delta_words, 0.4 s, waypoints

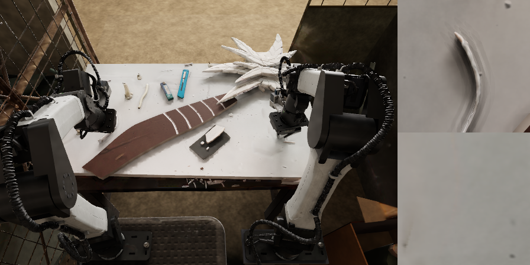R 263 692 445, 0 100 -2, 98 0 21, 16. L -290 645 456, -1 90 44, 100 4 -6, 26. Camera 705, -1 84 55, 100 1 0

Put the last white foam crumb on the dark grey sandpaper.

R left 2 down 7 tipnear 1 tipleft 1 close 13 L right 0 close 1
